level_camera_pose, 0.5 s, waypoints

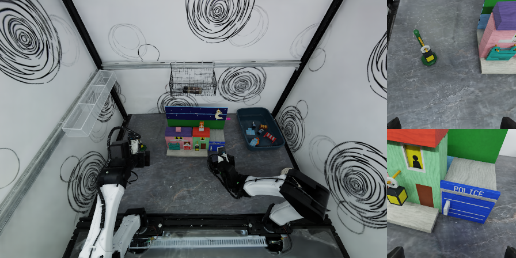R 138 772 439, -15 37 92, 98 -7 19, 88. L -263 658 391, 0 67 74, 100 2 -2, 88. Camera 890, 0 77 64, 100 0 0
R535693360485537592598493519088 L434664348500567574600502498088

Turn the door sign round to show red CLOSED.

R571679347489562578598494518089 L431664348492565576599500510089
